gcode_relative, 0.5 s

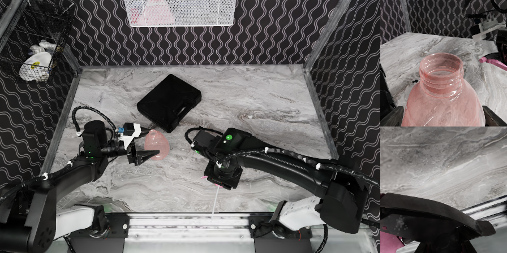R 119 -103 113, -10 3 -99, -41 -91 1, 31. L 246 119 159, 25 -96 -16, -97 -26 4, 78. Camera -102 -22 852, 51 2 -86, 0 -100 -2

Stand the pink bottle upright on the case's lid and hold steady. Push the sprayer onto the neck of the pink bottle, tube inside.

T1 G91 G1 X0.0 Y0.0 Z0.0 A0.1 B-0.1 C0.0 S19.1
T2 G91 G1 X-0.4 Y0.3 Z-0.2 A0.0 B-0.4 C0.0 S66.5
